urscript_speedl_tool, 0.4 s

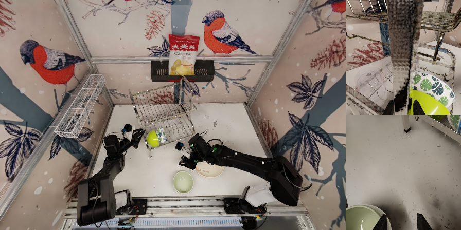R 46 783 314, -63 77 11, 38 18 91, 32. L -186 696 455, 62 10 78, 78 -2 -62, 21. Camera 898, 0 77 64, 100 1 0

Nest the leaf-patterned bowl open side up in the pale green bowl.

speedl(in_tool([0.074, 0.112, 0.014, 0.18, 0.58, 0.13]), a=5) # right
rq_move(163) # right
speedl(in_tool([0.000, 0.000, 0.000, 0.00, 0.00, 0.00]), a=5) # left
rq_move(255) # left
